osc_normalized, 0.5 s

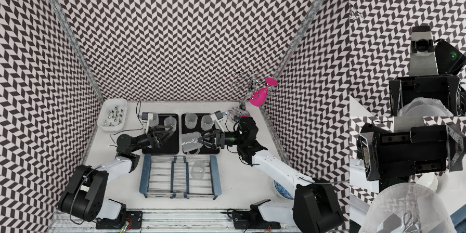R 257 -50 288, 2 100 -3, 70 -4 -71, 65. L 289 77 298, 26 -94 24, -74 -4 67, 91. Camera -112 52 887, 63 0 -78, 0 -100 0

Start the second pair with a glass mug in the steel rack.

[-0.093, -0.004, -0.100, -0.307, -0.200, 0.157, 0.48, 0.203, -0.067, -0.152, 0.405, -0.006, 0.154, -0.99]
